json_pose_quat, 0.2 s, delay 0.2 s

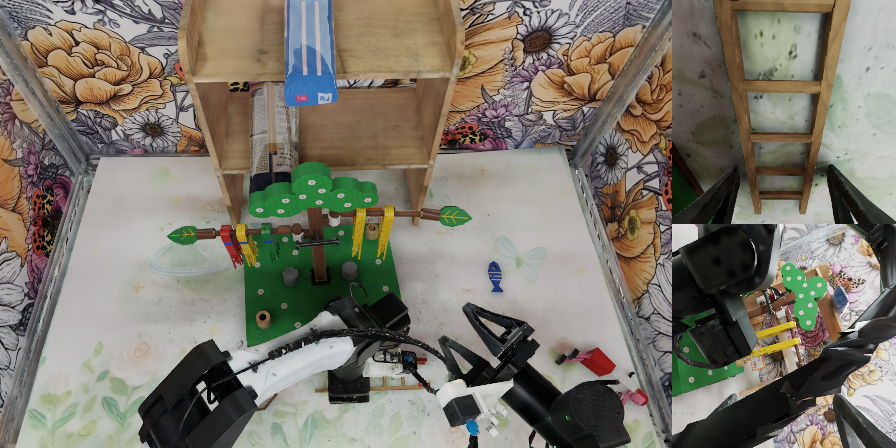R 233 -167 260, 76 65 1, 22 -26 94, 78. L 236 -17 13, -1 1 -100, -100 -2 0, 70. Camera -8 14 926, 53 -2 -85, -2 -100 1
{"right": {"position": [0.233, -0.167, 0.260], "rotation": [0.181, 0.399, 0.581, 0.686], "gripper": 0.078}, "left": {"position": [0.236, -0.017, 0.013], "rotation": [0.002, -0.715, 0.699, 0.006], "gripper": 0.070}}

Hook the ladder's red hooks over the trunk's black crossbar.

{"right": {"position": [0.233, -0.166, 0.259]}, "left": {"position": [0.239, -0.019, 0.014], "rotation": [0.002, -0.712, 0.702, 0.001], "gripper": 0.055}}
